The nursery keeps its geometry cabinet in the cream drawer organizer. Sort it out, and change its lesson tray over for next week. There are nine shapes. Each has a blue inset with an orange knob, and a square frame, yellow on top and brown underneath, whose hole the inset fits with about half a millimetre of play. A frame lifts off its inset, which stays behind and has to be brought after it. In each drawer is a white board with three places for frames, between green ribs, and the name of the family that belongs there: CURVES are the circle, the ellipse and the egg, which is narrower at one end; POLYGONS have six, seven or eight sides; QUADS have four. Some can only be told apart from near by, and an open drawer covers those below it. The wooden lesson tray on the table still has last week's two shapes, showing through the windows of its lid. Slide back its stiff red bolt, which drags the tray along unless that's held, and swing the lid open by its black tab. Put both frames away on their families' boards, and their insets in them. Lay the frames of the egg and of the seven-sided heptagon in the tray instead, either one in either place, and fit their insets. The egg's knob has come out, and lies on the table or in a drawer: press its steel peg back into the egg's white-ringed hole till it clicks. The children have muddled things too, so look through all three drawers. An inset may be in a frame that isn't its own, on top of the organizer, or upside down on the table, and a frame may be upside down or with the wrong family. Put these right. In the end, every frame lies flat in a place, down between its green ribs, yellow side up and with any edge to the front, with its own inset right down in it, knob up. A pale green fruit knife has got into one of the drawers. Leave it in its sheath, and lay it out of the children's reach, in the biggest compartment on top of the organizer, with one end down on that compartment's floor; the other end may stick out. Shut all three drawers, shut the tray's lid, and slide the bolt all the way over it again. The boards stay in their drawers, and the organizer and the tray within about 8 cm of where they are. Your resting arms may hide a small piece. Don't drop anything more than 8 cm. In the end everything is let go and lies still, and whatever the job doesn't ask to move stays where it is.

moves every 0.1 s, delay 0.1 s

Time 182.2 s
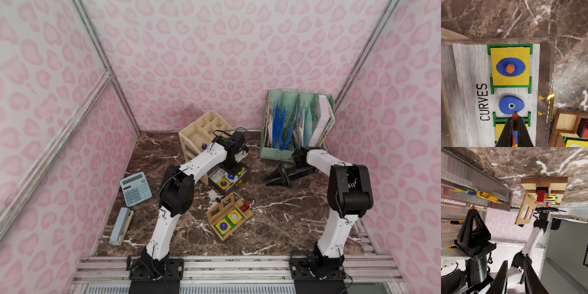C550 R546686355408536485522515404021 L513699377517598514571498430007

L495507502499498503493
L495507502499498503493
L495507502499498503493
L496507501499498503494
L497506500
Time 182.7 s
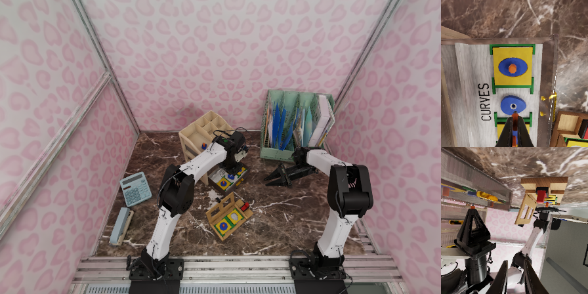C550 R546686355408536485522515404021 L513699377516598515572498430007

L498503500
hold
L500498500
hold
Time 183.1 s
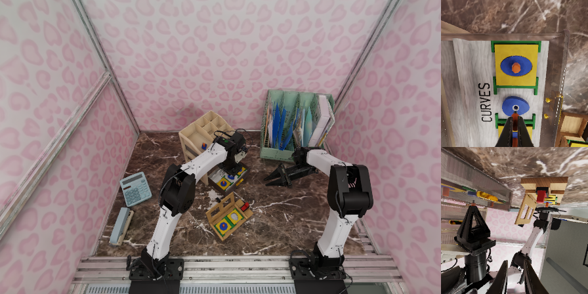C550 R546686355408536485522515404021 L512701377514598514573499431008

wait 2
L501501499
L501503499501501499493
L501505498
L502506497
L502504497502501498493
